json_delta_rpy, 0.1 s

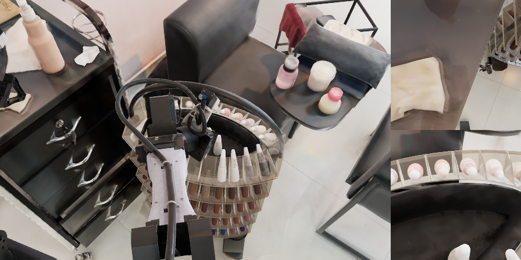R 421 -120 842, 73 -30 -62, -33 -94 7, 13. L 278 280 996, 45 1 -89, 2 -100 0, 92. Camera 6 -242 1522, 51 19 -84, 35 -94 0

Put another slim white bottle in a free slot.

{"right": {"position": {"x": -3.5, "y": 1.9, "z": -10.1}, "rotation": {"roll": -0.3, "pitch": 1.2, "yaw": 1.9}, "grip": 0.08}}
